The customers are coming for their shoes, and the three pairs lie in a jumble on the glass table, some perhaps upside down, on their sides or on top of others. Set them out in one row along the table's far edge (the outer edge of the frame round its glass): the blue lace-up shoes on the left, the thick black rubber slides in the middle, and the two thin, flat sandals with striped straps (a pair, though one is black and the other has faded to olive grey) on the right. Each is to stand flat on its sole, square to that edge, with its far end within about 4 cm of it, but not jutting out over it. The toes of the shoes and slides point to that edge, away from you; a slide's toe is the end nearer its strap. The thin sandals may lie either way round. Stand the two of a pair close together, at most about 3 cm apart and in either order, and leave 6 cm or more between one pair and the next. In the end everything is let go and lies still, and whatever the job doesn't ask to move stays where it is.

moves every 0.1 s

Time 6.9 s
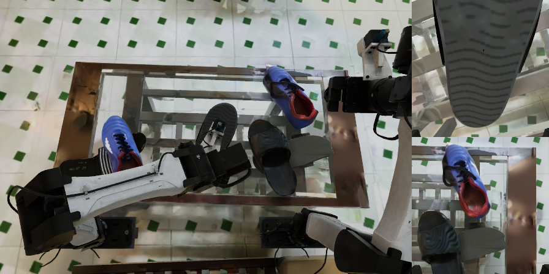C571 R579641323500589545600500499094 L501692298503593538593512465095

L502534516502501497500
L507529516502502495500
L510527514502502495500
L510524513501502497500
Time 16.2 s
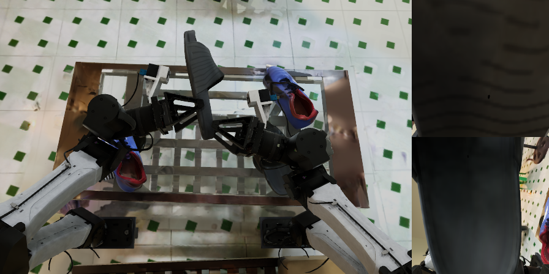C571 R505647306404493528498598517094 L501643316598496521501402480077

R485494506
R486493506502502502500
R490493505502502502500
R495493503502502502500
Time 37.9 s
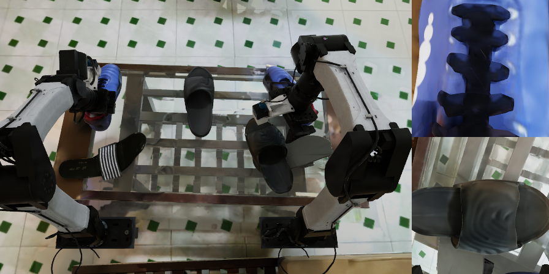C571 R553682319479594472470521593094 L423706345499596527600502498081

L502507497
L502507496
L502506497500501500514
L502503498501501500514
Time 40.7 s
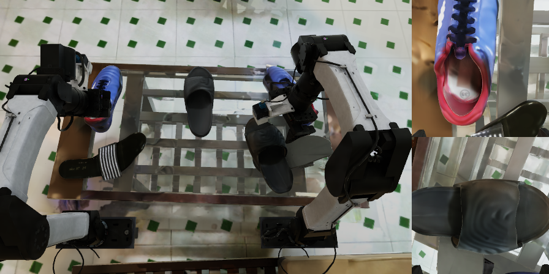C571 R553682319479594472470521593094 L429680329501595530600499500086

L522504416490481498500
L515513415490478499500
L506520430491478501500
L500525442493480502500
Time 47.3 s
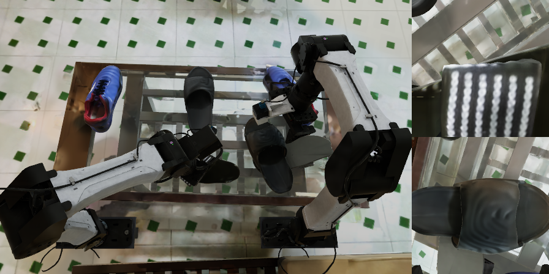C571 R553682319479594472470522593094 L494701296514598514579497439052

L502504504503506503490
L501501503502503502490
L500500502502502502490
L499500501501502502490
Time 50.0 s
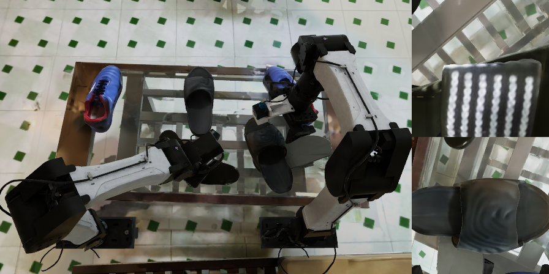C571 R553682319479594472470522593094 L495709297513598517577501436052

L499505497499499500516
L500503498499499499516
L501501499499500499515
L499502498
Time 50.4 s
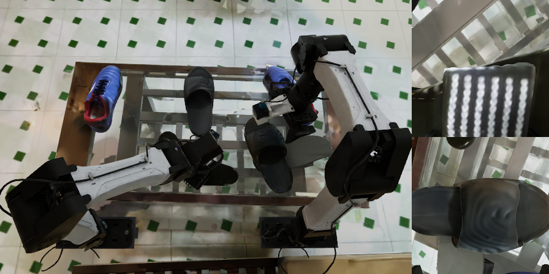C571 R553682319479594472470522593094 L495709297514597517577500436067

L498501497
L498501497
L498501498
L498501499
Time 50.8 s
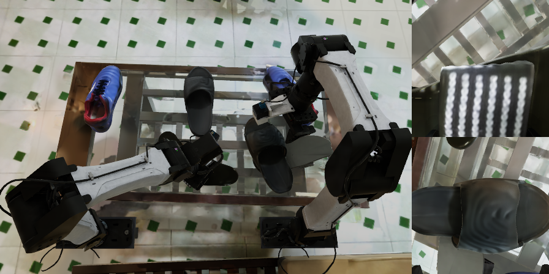C571 R553682319479594472470522593094 L495710296515598516577499436067

L498500499
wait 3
R503499502502506500500 L497490498
R505499505505512500500 L496481496
R510497509509523500500 L493467499501498500500
R512493515514531501500 L493454504502497498500
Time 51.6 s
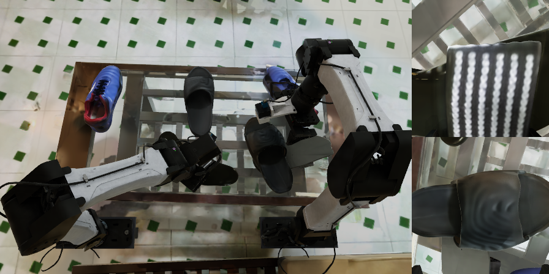C571 R555683318477594475482522596094 L492706295512598514577500436067

R514489520518538503500 L480452525503491496500
R514489524519542505500 L464457542504484496500
R515492525519544507500 L447464550504480497500
R516493527520544508500 L442465548504481497500
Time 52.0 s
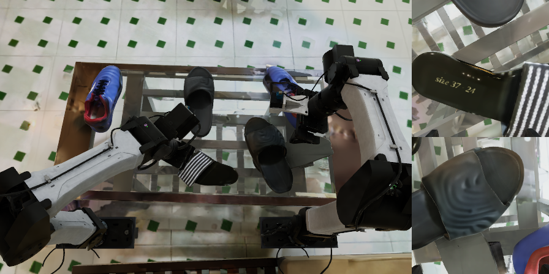C571 R562683320471596498523509597094 L480695308512597519589499454067

R517493528521544510500 L439463542505483497500
R518492530522544511500 L438461538506483497500
R520493530523543513500 L435461530507483497500
R522495530524543513500 L432462525507483498500
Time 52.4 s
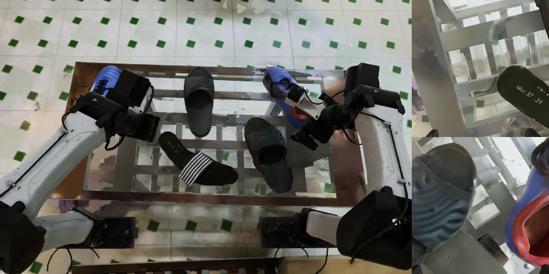C571 R569685322470592525563500578094 L457686321508596526598498478067

R523498529525542515500 L429462516508483499500
R523499529526541515500 L428462511508483500500
R521499531526536514500 L428462501509483501500
R519498533526531513500 L428461495509483501500
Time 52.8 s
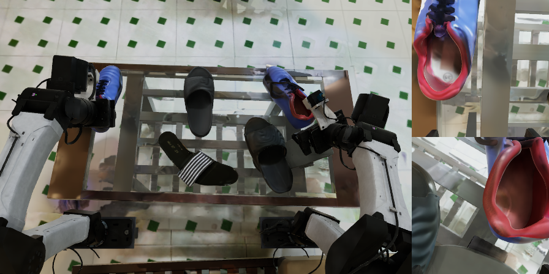C571 R575693322474584548589502545094 L431678325500595533600498504067

R513494537524522509500 L430462486508483502500
R509492539521515506500 L432462481508483503500
R506484536518508502500 L443466477507486504500
R505482529515504501500 L453469476507488504500
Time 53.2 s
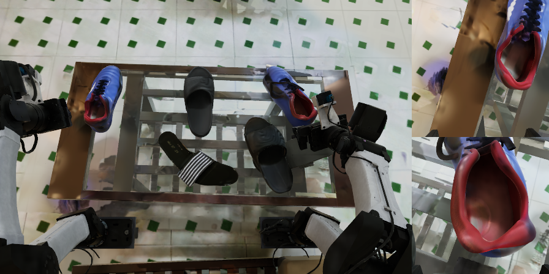C571 R578696327479577560596504529094 L408669318490593536596499528067

R502483522512501500500 L468474481506492504500
R500485517511500499500 L477478486505495503500
R500487515509499499500 L489483494504499503500
R499487514509499499500 L496486500504501502500
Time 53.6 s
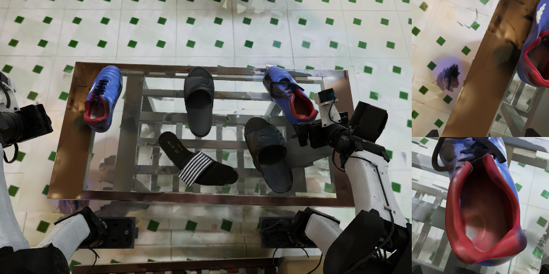C571 R578695329479575563596503528094 L400666313485592536593501536067

R500488512508499499500 L500487503504502502500
R500490510506499499500 L500486504505502502500
R501493506504499499500 L499486504505502502500
R500495503 L499486505505502502500
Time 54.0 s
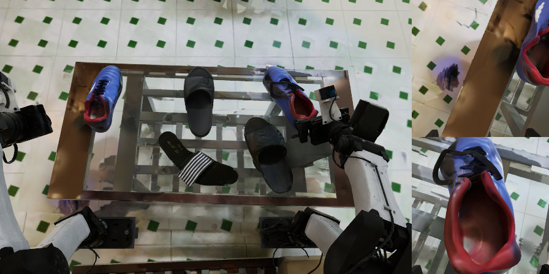C571 R578693332479572567596501529094 L400665313486592537593500536067

R500497502 L499488504505501502500
R501498501 L499493503503501502500
R501498500 L499498502
R501498500 L499499502
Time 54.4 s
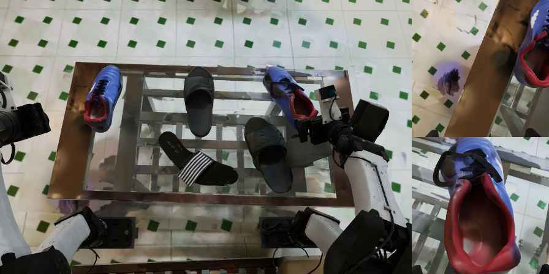C571 R578693332479571567596501529094 L400663313485590540594501535067

L499500502
L499500502
L499500502
L499500502
hold
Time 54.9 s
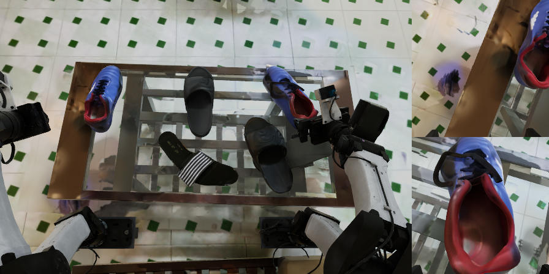C571 R578692332479571567596500529094 L400662314484590540594501535067

hold
hold
hold
hold
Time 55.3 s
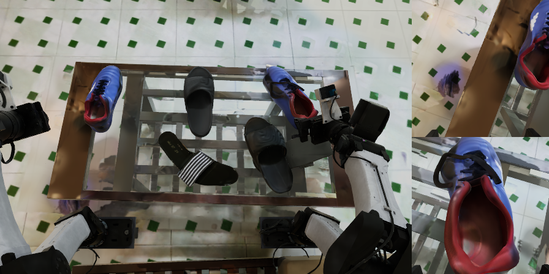C571 R578692332479571567596500529094 L400662314484590541594501535067

hold
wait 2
R498506506
R497513511
R496517515
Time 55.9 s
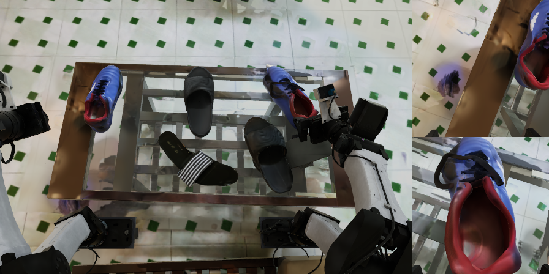C571 R578693333478571567595500531094 L400662314484590541594501535067

R496520516
R497519516
R498519515
R499520514
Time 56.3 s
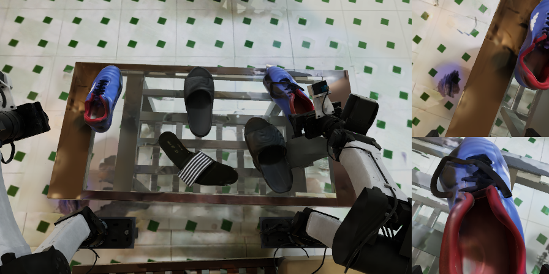C571 R576697338477571567595500532094 L400662314484590541594501535067

R499521514
R499521514
R498521514
R498520513
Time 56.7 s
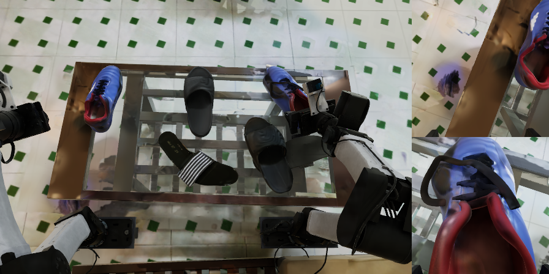C571 R574702342477571566595501532094 L400662314484590541594501535067

R498519513
R500514510
R502509507
R503506504
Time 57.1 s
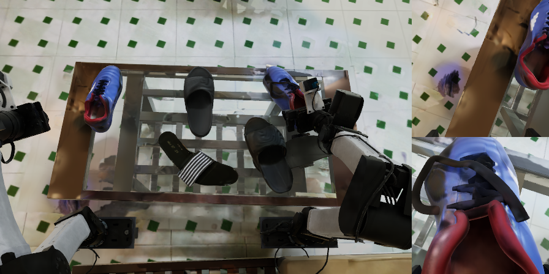C571 R574705344477571567595500532094 L400662314484590541594501535067

R502506503
R502507502500502500492
R502507501500502500492
R501507500499502500488
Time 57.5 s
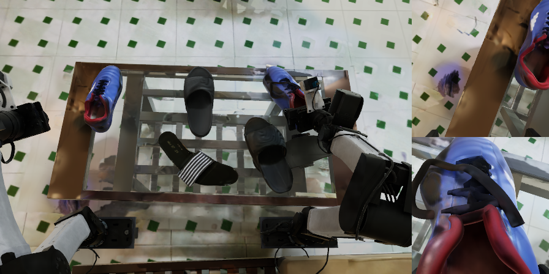C571 R574705345478570568595500531085 L400662314484590541594501535067

R500506499499501500493
R500505498499501500488
R499505497499500500491
R500504497499500500485
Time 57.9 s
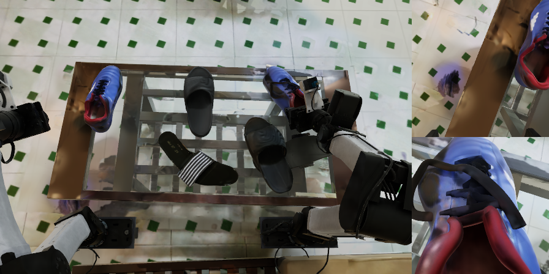C571 R574705345479570568595500530075 L400662314484590541594501535067

R501503498499500500487
R501503498499500500460
R501503498499500500460
R501503498499500500460
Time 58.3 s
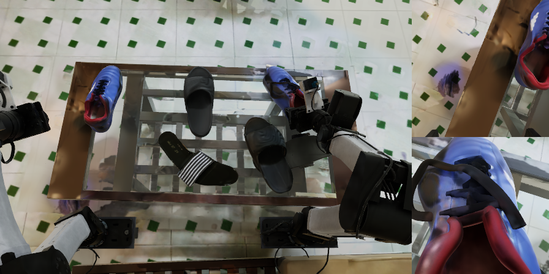C571 R574706345479570568595500530074 L400662314484590541594501535067

R500503498
R500503498
R500503498
R500502498
R499502498
R499502498
R500502498
R500502498
R499502498
R499502498
R499502498
R500502498
R499502498
R500502498
R499502498
R500502498
R499502498
R500502498
R499502498
R499502498
R499502499
R500502498
R500502498
R500502499
R499489499
R499478499
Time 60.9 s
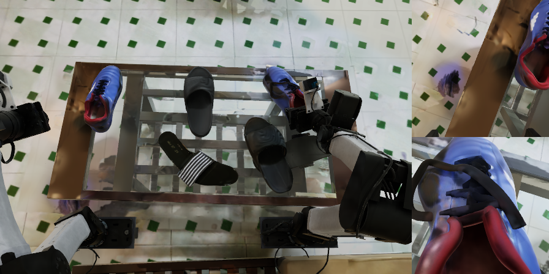C571 R574706345479570568595500530074 L400662314484590541594501535067

R491464513496502500490
R482453526494503501490
R466447543493505501490
R453442555495507502490
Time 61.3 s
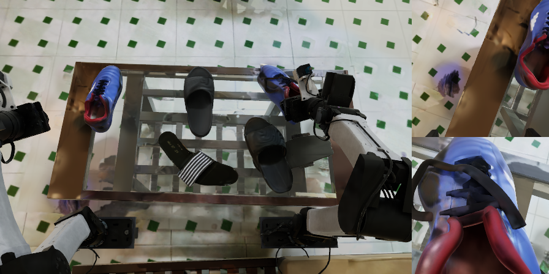C571 R567700350479580556595504530074 L400662314484590541594501535067

R445439559498510502490
R443435558501513501490
R439435549503514501490
R436436543504515500490
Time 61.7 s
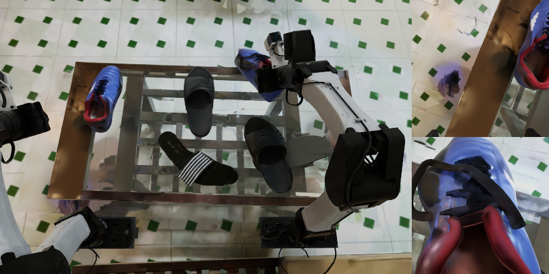C571 R547689363484587547597505525074 L400662314484590541594501535067

R431441533506516500490
R428445526507516500490
R426451517510516501490
R425455512511516501490
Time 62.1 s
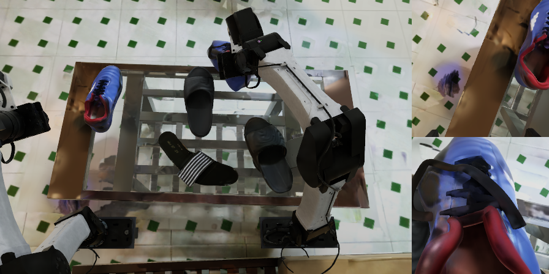C571 R521683366492590543598500519074 L400663314484590541594501535067

R425460506514516502490
R424463503516516503490
R425467497518516504490
R425469494520515505490
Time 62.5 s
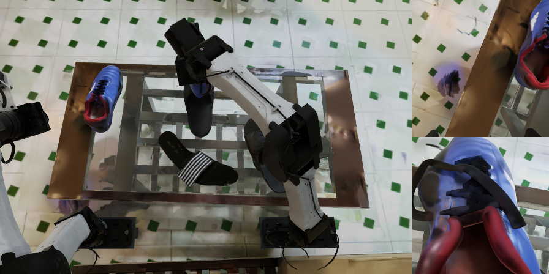C571 R496684360500589545599493513074 L400663314484590541594501535067

R427471489522515507490
R429472486523514508490
R431472481524514510490
R431471478525513512490
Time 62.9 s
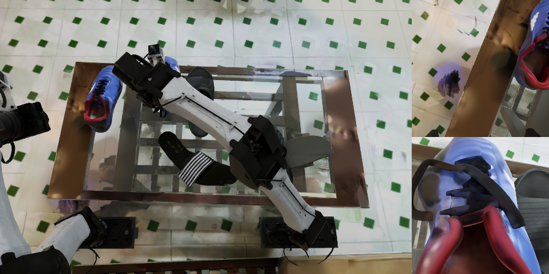C571 R473688349505585552599489508074 L400663314484590541594501535067

R437477477525512514490
R441483477524511515490
R457493488522511515490
R466501501521510516490
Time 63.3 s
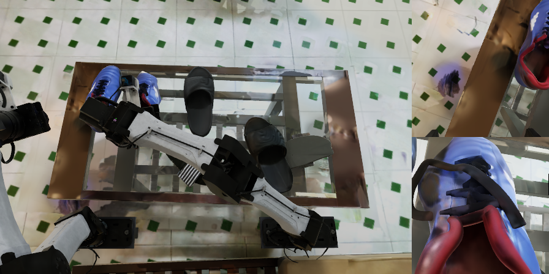C571 R458697335506580559599488506074 L400663314484590541594501535067

R478497513519510516490
R483492520517509515490
R485483522514507515490
R487481520512506513490
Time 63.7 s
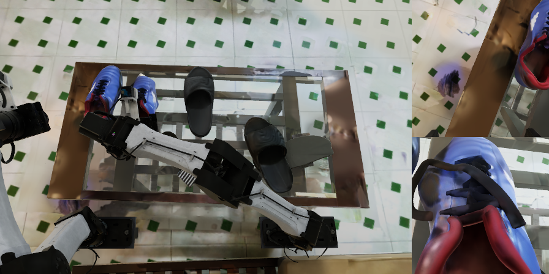C571 R456702334506576565600491502074 L400663314484590541594501535067

R488479518510505512490
R488477517509504511490
R489477517509504511490
R489476517509504511490
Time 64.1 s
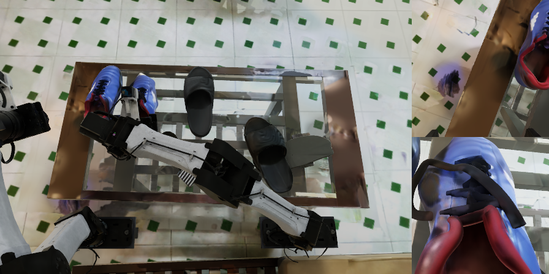C571 R456702335505575566600493501074 L400663314484590541594501535067

R489477516509504510490
R491478512508503508490
R491480508507502506490
R492482504505501505490
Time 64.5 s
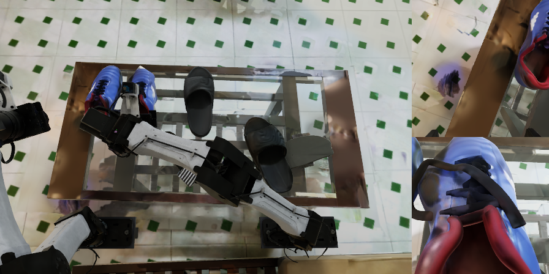C571 R455700338503572569600498497074 L400663314484590541594501535067

R493485503504500504490
R496489501502500503490
R498492500
R499494499
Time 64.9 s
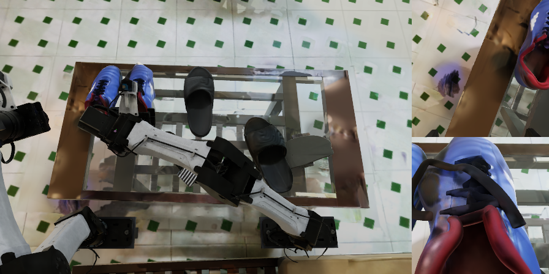C571 R454699339502570571600500497074 L400663314484590541594501535067

R499494499
R500495499
R501496499
R501496499
R501496499
R501497499
R501497499
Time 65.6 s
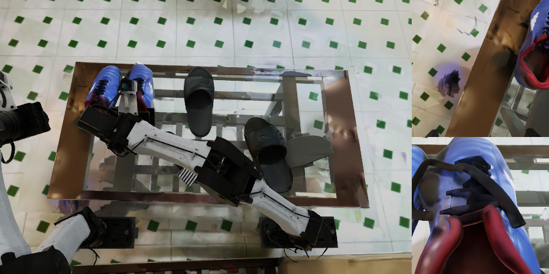C571 R454698339502570571600500497074 L400663314484590541594501535067

R500497499
R500498499
hold
hold
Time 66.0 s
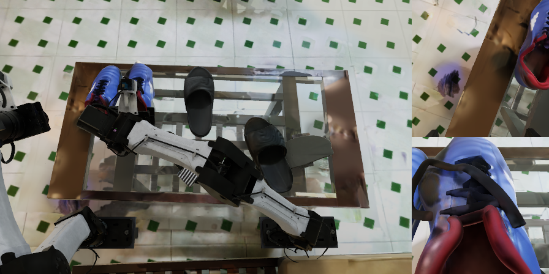C571 R454697339502570571600501497074 L400663314484590541594501535067

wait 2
R499508499
R499516499500499499490
R499520499
R499524499
R499525499
